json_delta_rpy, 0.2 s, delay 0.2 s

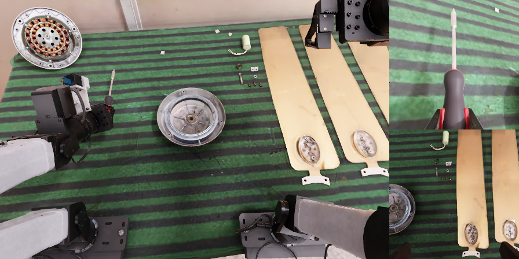R 276 -273 329, 50 0 -86, 2 -100 1, 95. L 309 214 62, 74 -15 -65, 6 -96 29, 28. Camera -27 -20 587, 46 -2 -89, -3 -100 1

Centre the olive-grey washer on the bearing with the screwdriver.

{"left": {"position": {"x": -5.1, "y": 7.5, "z": -7.7}, "rotation": {"roll": 3.1, "pitch": 0.5, "yaw": -0.4}, "grip": 0.00}}
